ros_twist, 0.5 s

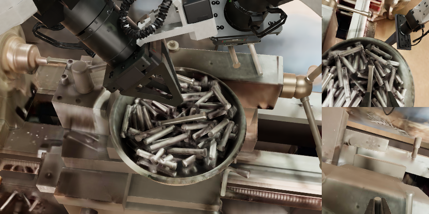R 379 -141 226, 34 8 -94, 13 -99 -4, 7. L 234 -47 278, -22 -65 -73, -96 0 29, 19. Camera -65 -38 683, 56 1 -83, 0 -100 -2

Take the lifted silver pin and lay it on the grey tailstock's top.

right_twist: {linear: {x: 0.000, y: 0.000, z: -0.007}, angular: {x: -0.01, y: 0.01, z: -0.01}}
right_gripper: {position: 0.000}
left_twist: {linear: {x: 0.003, y: -0.004, z: -0.006}, angular: {x: -0.01, y: 0.00, z: -0.01}}
left_gripper: {position: 0.019}
